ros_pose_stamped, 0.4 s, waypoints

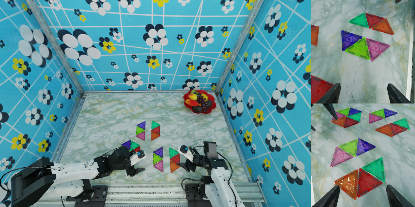R 159 -193 80, 35 71 -61, 89 -45 -1, 71. L 139 30 60, 23 -71 -66, -95 -32 3, 71. Camera -116 -49 898, 64 -1 -77, -1 -100 0
right_pose: {position: {x: 0.1591, y: -0.1933, z: 0.0798}, orientation: {x: -0.765, y: -0.469, z: -0.374, w: 0.233}}
right_gripper: {position: 0.0713}
left_pose: {position: {x: 0.1392, y: 0.0304, z: 0.0598}, orientation: {x: 0.745, y: -0.526, z: 0.327, w: 0.248}}
left_gripper: {position: 0.0712}

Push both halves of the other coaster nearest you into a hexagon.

right_pose: {position: {x: 0.1294, y: -0.2125, z: 0.0624}, orientation: {x: -0.723, y: -0.508, z: -0.379, w: 0.274}}
right_gripper: {position: 0.0708}
left_pose: {position: {x: 0.1343, y: -0.0193, z: 0.0609}, orientation: {x: 0.723, y: -0.516, z: 0.372, w: 0.269}}
left_gripper: {position: 0.0713}
